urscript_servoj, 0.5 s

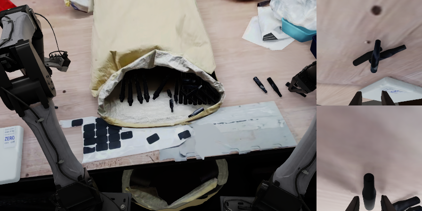R joints -31 128 98 -54 -17 109, 411 -412 19, 23 22 -95, -65 76 1, 29. L joints 24 131 119 -83 -22 68, 358 467 95, -24 31 -92, -71 -70 -5, 27. Camera -119 -2 717, 54 8 -84, 4 -100 -6
servoj([-0.5424, 2.2319, 1.7041, -0.9414, -0.3005, 1.8980]) # right
rq_move(174) # right
servoj([0.4265, 2.2833, 2.0745, -1.4450, -0.3791, 1.1949]) # left
rq_move(180) # left

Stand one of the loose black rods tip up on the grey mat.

servoj([-0.5363, 2.2322, 1.6881, -0.9170, -0.2933, 1.8972]) # right
rq_move(173) # right
